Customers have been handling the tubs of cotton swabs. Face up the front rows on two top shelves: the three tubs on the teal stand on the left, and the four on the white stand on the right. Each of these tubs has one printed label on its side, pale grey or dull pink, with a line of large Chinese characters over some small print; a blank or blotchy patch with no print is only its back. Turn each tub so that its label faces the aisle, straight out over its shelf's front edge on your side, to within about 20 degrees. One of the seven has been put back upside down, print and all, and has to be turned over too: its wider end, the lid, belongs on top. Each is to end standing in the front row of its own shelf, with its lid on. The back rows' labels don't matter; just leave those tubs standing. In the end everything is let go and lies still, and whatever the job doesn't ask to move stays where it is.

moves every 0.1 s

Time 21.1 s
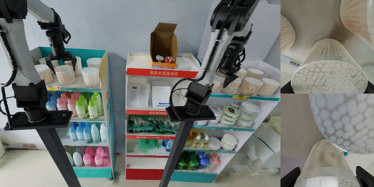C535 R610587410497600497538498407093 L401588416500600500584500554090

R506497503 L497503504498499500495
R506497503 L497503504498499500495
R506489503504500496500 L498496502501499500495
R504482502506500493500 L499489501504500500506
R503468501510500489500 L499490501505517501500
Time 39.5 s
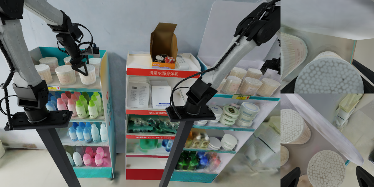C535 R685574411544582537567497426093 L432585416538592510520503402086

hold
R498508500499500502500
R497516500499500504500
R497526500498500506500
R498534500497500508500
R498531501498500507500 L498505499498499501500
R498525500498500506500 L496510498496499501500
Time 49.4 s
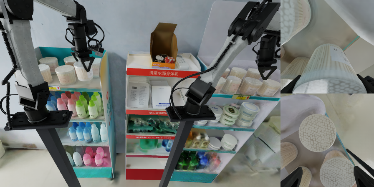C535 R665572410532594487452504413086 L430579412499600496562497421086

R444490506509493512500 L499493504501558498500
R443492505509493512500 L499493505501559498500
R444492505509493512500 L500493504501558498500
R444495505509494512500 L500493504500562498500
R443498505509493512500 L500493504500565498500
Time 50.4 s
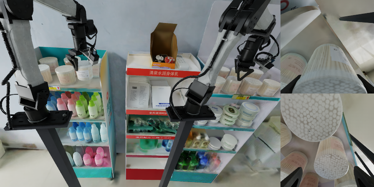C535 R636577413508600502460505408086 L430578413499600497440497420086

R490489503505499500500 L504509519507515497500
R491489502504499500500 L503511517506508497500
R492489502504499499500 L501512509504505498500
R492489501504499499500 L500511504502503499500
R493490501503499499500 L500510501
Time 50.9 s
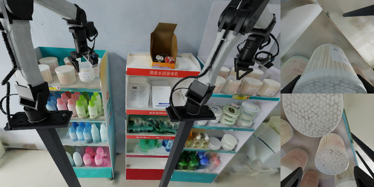C535 R634575413509599505461508408086 L430582415500600501434501425086

R496494501 L499508500
R498499501 L498507500
R498502500 L498507500501502499500
R499503499 L499505501
R499502499 L500503503
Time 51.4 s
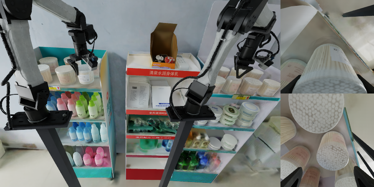C535 R634573414509599507461510408086 L430585413500600501434501425086

R499502499 L499501504
L499501504
R500502499 L500501504
R500502499 L500501503
L500501502
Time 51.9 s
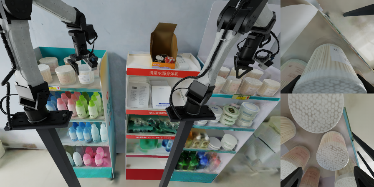C535 R634573414509599507461510408086 L430585414500600502433502426086

hold
hold
hold
hold
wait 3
R499509498498500503500 L500500500499499500490
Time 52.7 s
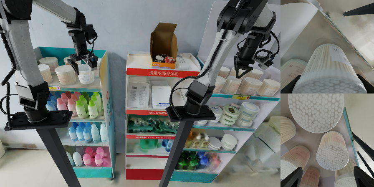C535 R634573414509599507462510408086 L430585414501600503432502427086

R498518496496500505500
R498526496494500507500
R498530496494500509500
R500526497494501508500 L501508502497500501490
R501522498495501506500 L502516503494500501490
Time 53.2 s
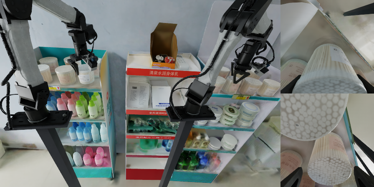C535 R633582413501600501462501408086 L430585414501600503432502427085

R501513499497501504500 L502517503493500502490
R502506499 L502515504494500501490
R502501499499501500493 L502507505497500500514
R502500499500501500493 L502503505499500500509
R503500499500501500486 L502503504499500500507
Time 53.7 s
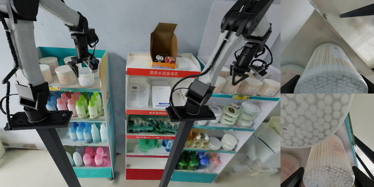C535 R633585413498600499462498408077 L430589414499600497432497427093

R503500499500501500486 L503503503
R502500500500500500486 L502504503
R502500501500500500486 L502503503
R502500501500500500493 L502503502
R502500501500500500493 L502503501
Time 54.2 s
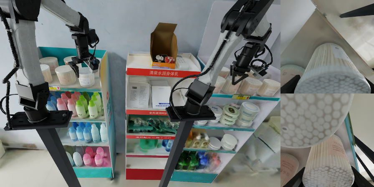C535 R633585413498600498462498408069 L430590415499600497432497427093

R501489500502500497493 L502493500502500499500
R499479499504500494490 L501484500506500498500
R498466498507500491490 L501465500513500496500
R496453497509500487490 L501447500519500494500
R494443496511500484490 L502440498522496489500
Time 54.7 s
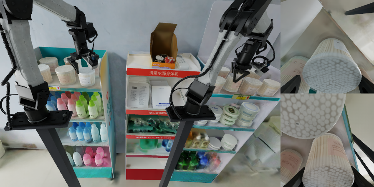C535 R633579413504600503462504408069 L430581416502600508432508427093

R493442494511500484490 L502445495520492486500
R492450494510500486490 L503457490516490483500
R492458493508500488490 L505466488514490480500
R492472494506500492490 L509468489515491478500
R494482495504500495490 L511466492517492476500
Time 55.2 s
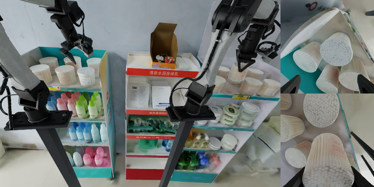C535 R631563412518598513463519409069 L430564413518594530444535425093

R495489496502500497490 L513464494519494475500
R496492497502500497490 L514463496520495475500
R497491497502500497490 L515462496521497475500
R497491497502500497490 L516461497521498475500
R498491498503500496490 L518460497522500475500
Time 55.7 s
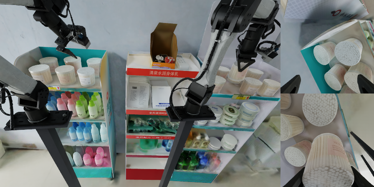C535 R630563411518597513463519409069 L432553409537578550461562432093

R499492499502500497490 L520459497524502476500
R501495500 L522458496526504477500
R502499501 L523457495527505478500
R502500501 L525456495529506480500
R502500501 L528455494530507482500
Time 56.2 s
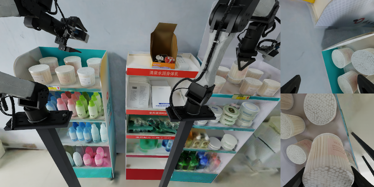C535 R629561411520597514464521409069 L438543406552553566476584452093

R502500501 L531455493531507483500
R502500501 L532454492532506483500
R502500501 L531454492531503481500
R502500501 L527455494530500480500
R502500501 L516459498525497482500
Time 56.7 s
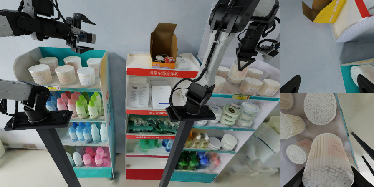C535 R629561411520597514464521409069 L451536401567528569484596477093

R502500501 L510459500522495481500
L508459500519494481500
R502500501 L509462496518495481500
L506464496516495481500
L500467498514495483500
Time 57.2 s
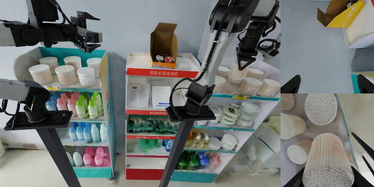C535 R630561411520597514464521409069 L458531400569508571497600491093

L498468498512495484500
L499469497511496484500
L501473495510497485500
L501475496509497485500
L500475496509497485500
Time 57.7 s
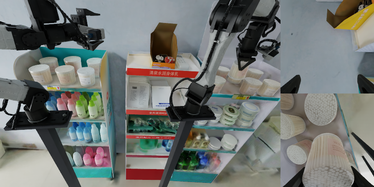C535 R630561411520597514464521409069 L460526398569498572506600498093

L497476497508497486500
L496480498507497488500
L494482498506497490500
L495484498505498491500
L495486497505498491500
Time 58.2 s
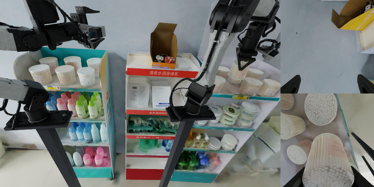C535 R630561411520597514464521409069 L461524399568493573510599500093

L496486497505498491500
L496486497504499492500
L496486498504499494500
L497487499504499495500
L497492499503499497500
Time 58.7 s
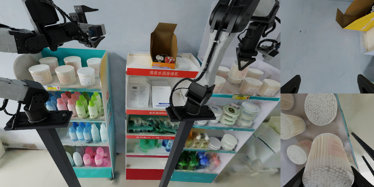C535 R630561411520597514464521409069 L460522398566487574516599503093

L498496499
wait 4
L501502500
hold
hold
R495489498504501495490
R490477497507501491490
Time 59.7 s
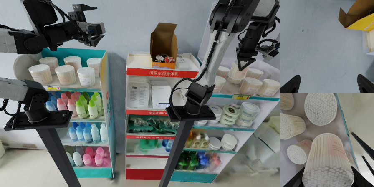C535 R630561411520597514464521409069 L460521398566485574517598504093

R482460495512502485490
R476447493516503480490
R470440494519502479490
R465440497521501480490
R458447500521499487490
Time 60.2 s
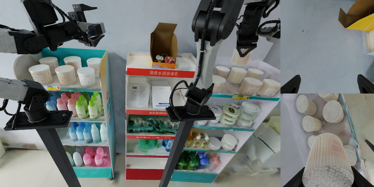C535 R620541407540587530470543415069 L460521398566485574517598504093

R451453501521496494490
R450466502518494502490
R449473504515492507490
R450474505515490509490
R462481505512492508490
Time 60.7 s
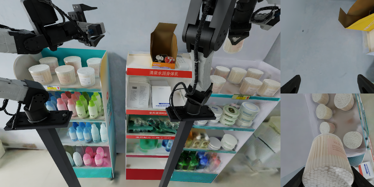C535 R604527406540578548477559423069 L460521398566485574517598504093

R460482504512491509490
R456481505513490510490
R450478505514488510490
R446475504515486510490
R445474503515484509490
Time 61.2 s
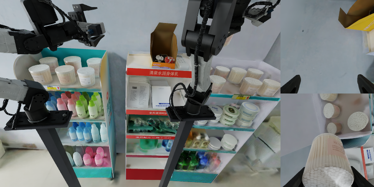C535 R589520407525575561479565427069 L460521398566485574517598504093

R447477503513484509490
R447479503512481507490
R446480503512479505490
R456484502511482503490
R458484501511481500490
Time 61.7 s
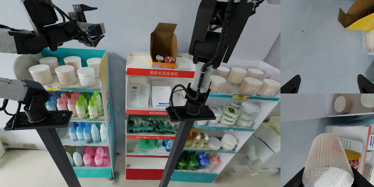C535 R573515408507571570492571430069 L460521398566486574517599504093

R460485501511480497490
R460485501511478493490
R466486502512479490490
R473486505514482488490
R477487509516484488490
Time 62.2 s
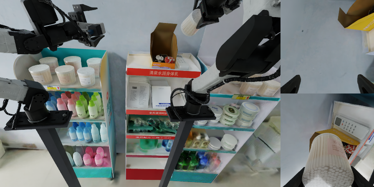C535 R555513404485566574525575438069 L460521398566486574517599504093

R476488511517485488490
R476487512518486489490
R472486513520487492490
R470487514521489495490
R465489513520491501490
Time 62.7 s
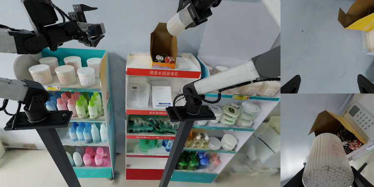C535 R540514404470561573556573461069 L460521398566486574517599504093

R463488513519493507490
R462488513518495511490
R460488511516496516490
R456488510514496520490
R453487508512496524490
